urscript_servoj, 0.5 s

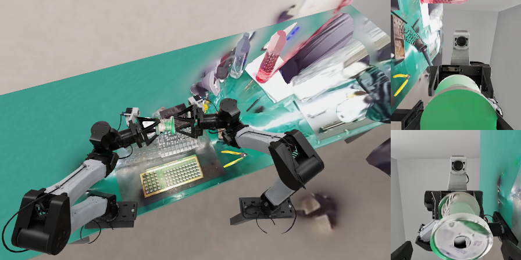R joints 33 96 47 48 -60 90, 268 38 239, -5 100 -1, -1 -1 -100, 92. L joints -12 65 21 42 56 -90, 259 111 234, 37 -93 -2, 3 -1 100, 66. Camera -110 -3 895, 47 -3 -88, -3 -100 2
servoj([0.5717, 1.6809, 0.8228, 0.8392, -1.0469, 1.5628]) # right
rq_move(6) # right
servoj([-0.2144, 1.1347, 0.3616, 0.7392, 0.9802, -1.5717]) # left
rq_move(78) # left

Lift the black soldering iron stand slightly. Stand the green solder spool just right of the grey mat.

servoj([0.5717, 1.6826, 0.8227, 0.8392, -1.0471, 1.5628]) # right
rq_move(4) # right
servoj([-0.2954, 1.1686, 0.3796, 0.7754, 0.8755, -1.5776]) # left
rq_move(189) # left
